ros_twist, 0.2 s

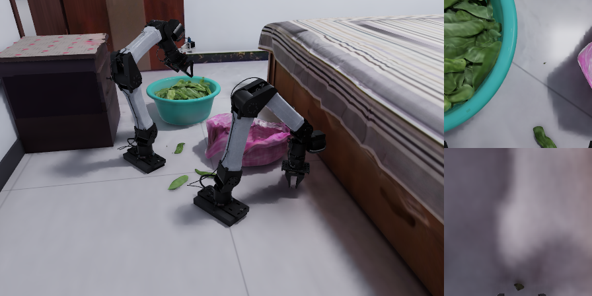R 262 -358 22, -2 0 -100, 51 -86 -1, 23. L 280 270 328, 50 0 -86, -3 -100 -2, 95. Camera -697 -878 797, 63 59 -50, 68 -73 0

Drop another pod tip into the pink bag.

right_twist: {linear: {x: -0.002, y: 0.002, z: -0.017}, angular: {x: 0.00, y: 0.00, z: 0.00}}
right_gripper: {position: 0.024}
left_twist: {linear: {x: 0.000, y: 0.000, z: 0.000}, angular: {x: 0.00, y: 0.00, z: 0.00}}
left_gripper: {position: 0.095}
